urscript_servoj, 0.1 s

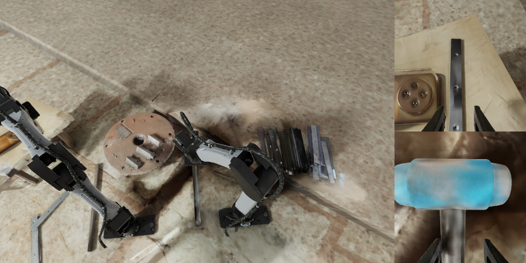R joints 42 89 51 -38 14 42, 255 -60 44, 34 -3 -94, -4 -100 2, 46. L joints 44 118 124 -53 4 4, 398 605 261, 54 44 -72, 63 -78 0, 32. Camera -182 -45 940, 55 -3 -84, -8 -100 -2
servoj([0.7261, 1.5587, 0.8894, -0.6586, 0.2496, 0.7248]) # right
rq_move(129) # right
servoj([0.7766, 2.0546, 2.1670, -0.9206, 0.0675, 0.0657]) # left
rq_move(167) # left

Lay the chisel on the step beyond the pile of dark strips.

servoj([0.6149, 1.3278, 0.8172, -0.7290, 0.0926, 0.2860]) # right
rq_move(168) # left
